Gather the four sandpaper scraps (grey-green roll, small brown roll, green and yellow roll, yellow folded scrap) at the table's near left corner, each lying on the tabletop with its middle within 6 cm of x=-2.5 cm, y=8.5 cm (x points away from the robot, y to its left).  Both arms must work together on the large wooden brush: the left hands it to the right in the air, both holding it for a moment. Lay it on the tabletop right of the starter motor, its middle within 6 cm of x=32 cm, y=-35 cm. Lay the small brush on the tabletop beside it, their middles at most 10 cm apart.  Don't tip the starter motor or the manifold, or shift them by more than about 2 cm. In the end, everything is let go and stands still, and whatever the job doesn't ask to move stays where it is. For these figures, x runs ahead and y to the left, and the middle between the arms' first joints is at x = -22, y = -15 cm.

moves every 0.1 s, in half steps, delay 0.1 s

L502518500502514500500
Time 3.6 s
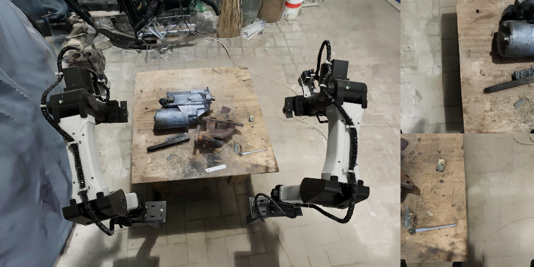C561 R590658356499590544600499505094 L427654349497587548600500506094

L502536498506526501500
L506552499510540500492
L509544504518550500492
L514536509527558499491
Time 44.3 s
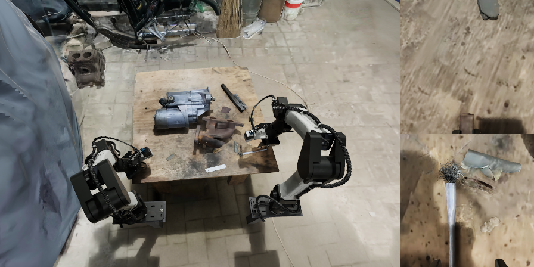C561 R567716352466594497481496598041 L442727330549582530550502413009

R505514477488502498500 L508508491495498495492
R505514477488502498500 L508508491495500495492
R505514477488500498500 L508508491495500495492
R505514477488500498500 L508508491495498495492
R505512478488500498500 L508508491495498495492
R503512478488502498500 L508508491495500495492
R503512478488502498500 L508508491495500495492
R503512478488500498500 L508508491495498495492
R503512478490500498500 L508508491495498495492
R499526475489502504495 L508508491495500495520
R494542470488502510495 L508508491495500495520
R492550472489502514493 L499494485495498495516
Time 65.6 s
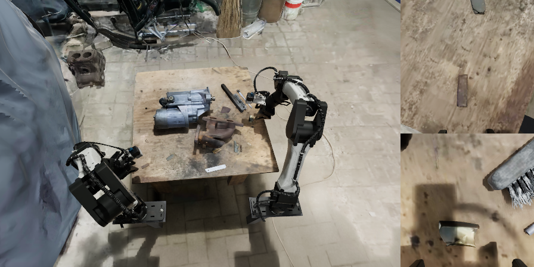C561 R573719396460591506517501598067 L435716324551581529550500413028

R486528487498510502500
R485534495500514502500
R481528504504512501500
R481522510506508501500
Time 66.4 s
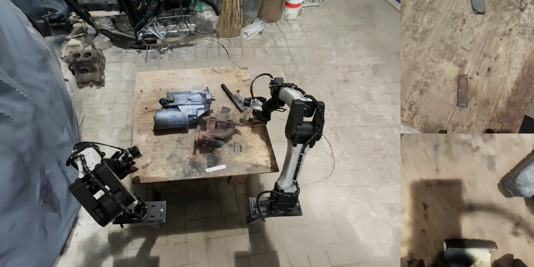C561 R570727394460591508522501598067 L435716324551581529550500413028

R489514502
R492516500
R494516499
R495520495
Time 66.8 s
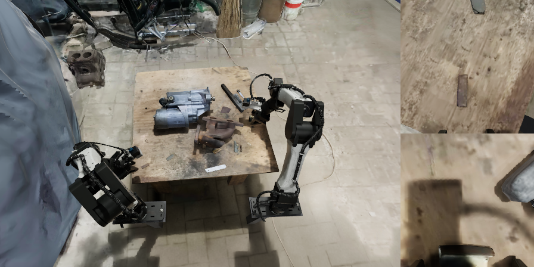C561 R570728394460591509522500597067 L435716324551581529550500413028

R497526493
R496526491
R498526491494502501500
R498526491494502501500
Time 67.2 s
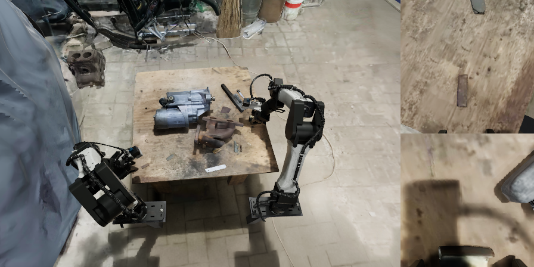C561 R569728394460591510522499597067 L435716324551581529550500413028

R498526491494502501500
R497526493494502499500
R497526493494502499500
R497526493494502501500
R497526493494502499500
R497526493494502499500
R497526493494502501500
R497526493494502501500
R497526493494502499500
R497526493494502499500
R497526493494502501500
R497526493494502501500
R497526493494502499500
R497526493494502499500
R497526493494502499500
R497526493494502499500
R497526493494502501500
R498526491494502501500
R498516491494502501485
R498508491494502501485
R500508492494502499460
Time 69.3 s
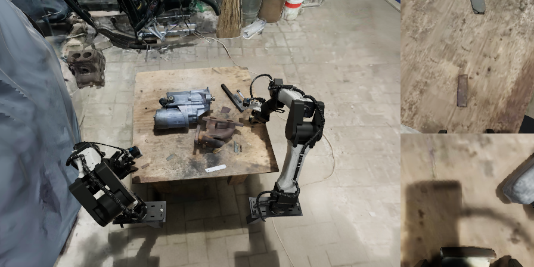C561 R569728394459591510523500597053 L435716324551581529550500413028

R501508496496502497460
R501508496496502497462
R501508496496502497464
R501508496496502497464
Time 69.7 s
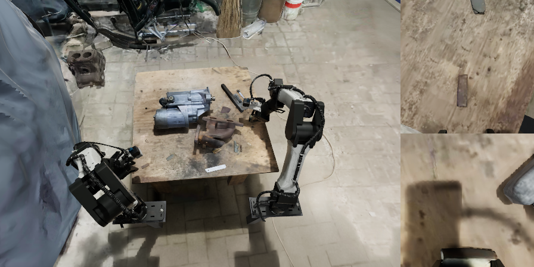C561 R569728394459591510523500597037 L435716324551581529550500413028

R501508496496502497464
R500482498
R498458500
R498432500
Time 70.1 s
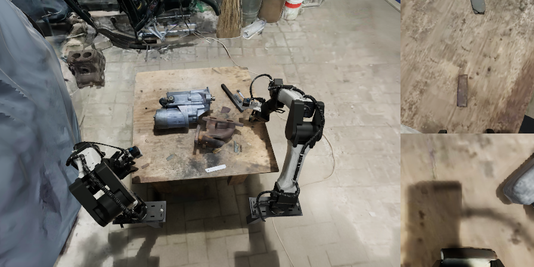C561 R569728393459591509523501597037 L435716324551581529550500413028

R500406502
R504418503
R505436497
R504454491
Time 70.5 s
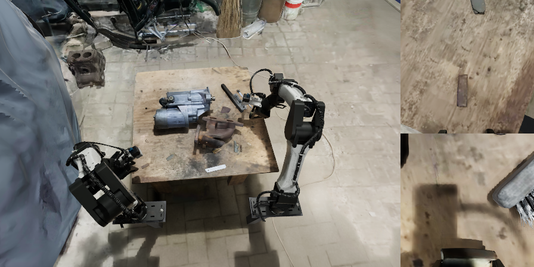C561 R568721395460591508523502597037 L435716324551581529550500413028

R505462495
R504460499
R504460501
R504460503
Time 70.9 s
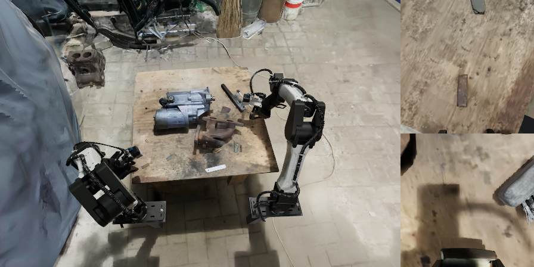C561 R568721394460591506523504597037 L435716324551581529550500413028

R504460503
R505460503
R505460503
R504460503
R504460503
R505460503
R505460503
R504460503
R504460503
R505460503
R505460503
R505460503
R504460503
R505460503
R505464505
R505468507
R505470505
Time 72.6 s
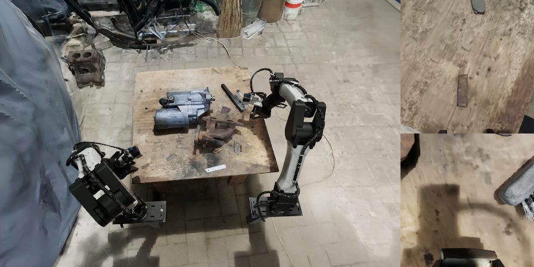C561 R568720393460591506523504597037 L435716324551581529550500413028

R505472505
R505472505
R503472505
R489452502 L476494499500494502500
R475432501 L451490500497490505500
R460412498504502499490 L429484499494484509500
R448402493506504501490 L419480497494486511500
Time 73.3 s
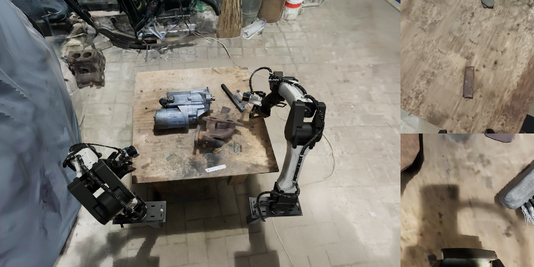C561 R565715394460591507523503597037 L429715325547582532556500417028

R444406484504506501490 L418480493492486511500
R445412478500508500490 L419482489490488510500
R443420478500508500490 L421482487488488510500
R442424476500508500490 L421482487488488510500
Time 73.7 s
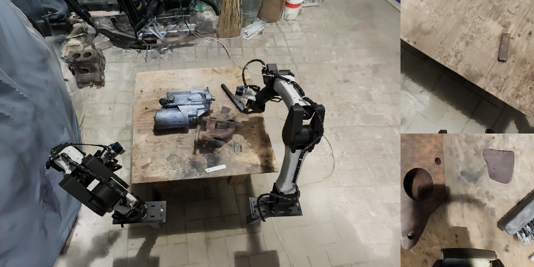C561 R555704391460591508523502597037 L414712326539585535565502424028

R439432471500510500490 L421482487486486509500
R437434470502510500490 L421484487486486509500
R435440470504510501490 L421484487486484507500
R435444468504510501490 L419484487484482507500
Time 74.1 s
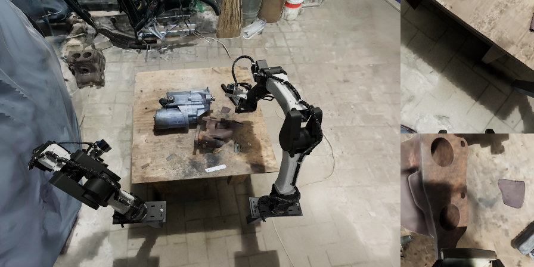C561 R543697386460591508525503597037 L400709325531588535571503430028

R436454466502512498490 L448490487487486503500
R434464466502512498490 L476494489490492500500
R434476464502512500490 L498500489492498498500
R434484462502514500490 L500500492492498498500
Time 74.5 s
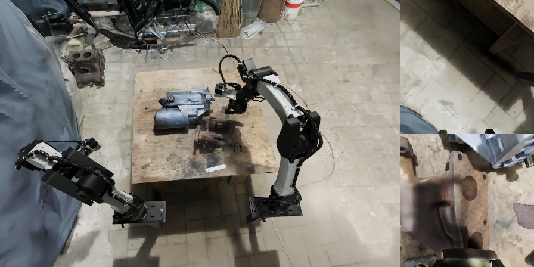C561 R531692379461592507526503596037 L394708325527590534575502433028

R436486466504514501490 L500500492494498499500
R432484473508514502490 L499500494494498499500
R431482477510514502490 L499500494
R431482479509514504490 L499500494
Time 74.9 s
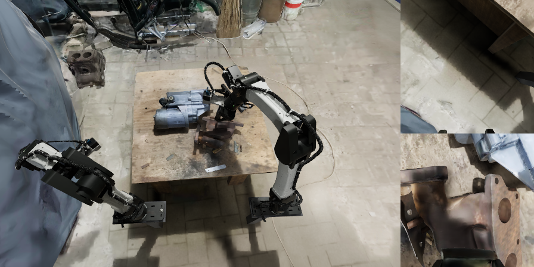C561 R520693371463593506529505596037 L394708325527590534575502434028

R429482479511514504490 L499500494
R429482479511514504490 L499500494
R427482479511514504490 L499498496
R426480480511514504490 L498498498
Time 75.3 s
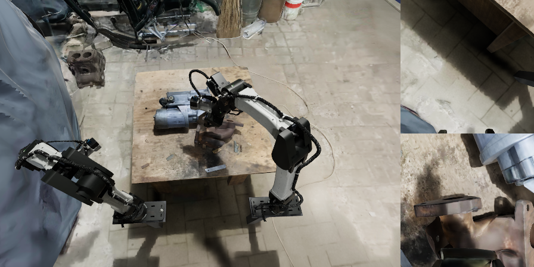C561 R508693363464593507531505595037 L394708324528591532575501434028

R426480482511514506490
R423480486511514506490
R421482487511514506490
R416484491511514506490
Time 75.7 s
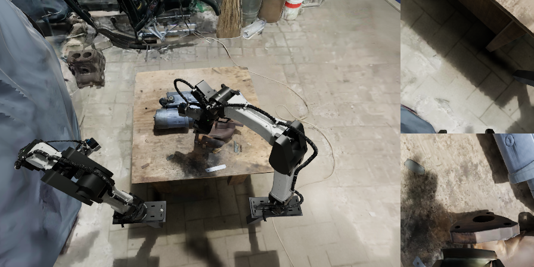C561 R497692355465593509534504594037 L394708324528591532575500434028

R414496492509514506490
R414510490507514504490
R414518490507514504490
R413518488507514506490
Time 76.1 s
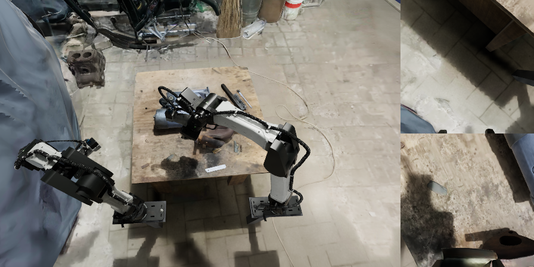C561 R486692348465593510536503593037 L394708324528591532575500434028

R413520488509514506490
R413522488509514506490
R415528488509514506490
R415532488509514508490
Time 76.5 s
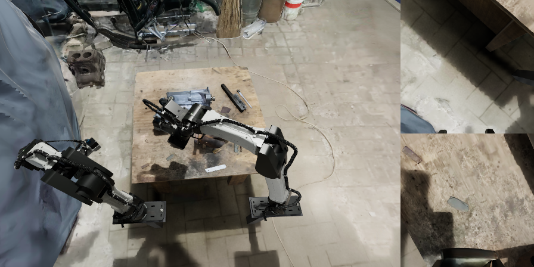C561 R475696340466594511539503592037 L394708324528591532575500434028

R417536489509514508490
R417540487509514508490
R417544487509512508490
R419548487509512508490
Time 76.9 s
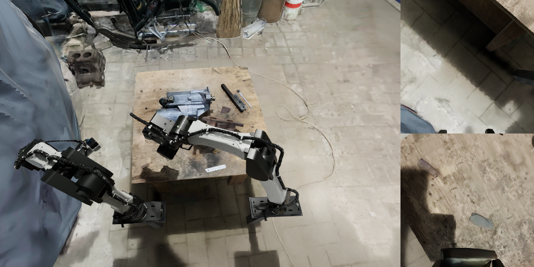C561 R466703333468594513541502591037 L394708324528591532575500434028

R421550487509512508490
R423552488510512510490
R423554486510510510490
R423556486508510510490
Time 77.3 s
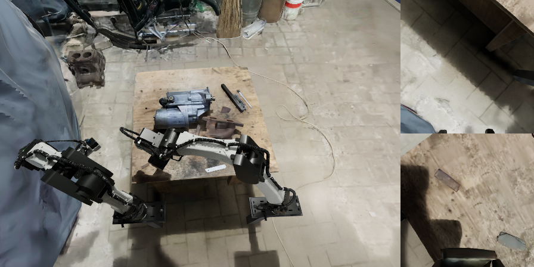C561 R458711327469594514543501590037 L394708324528591532575500434028

R439538499508510510490
R444536505508510510490
R450532506508510510490
R446536505510508510490
